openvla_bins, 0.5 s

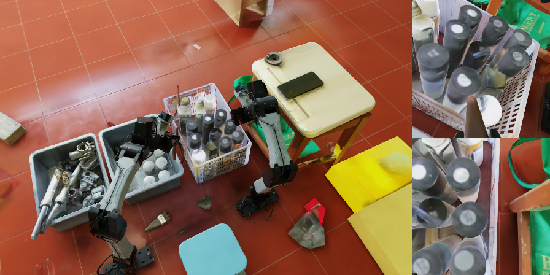R 155 -95 1257, -24 7 97, 89 -37 25, 95. L -123 -1 1200, 63 -16 76, 75 37 -55, 20. Camera 1330, 0 -54 -84

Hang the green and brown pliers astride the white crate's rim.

128 128 128 128 128 128 255 174 131 129 144 142 154 23
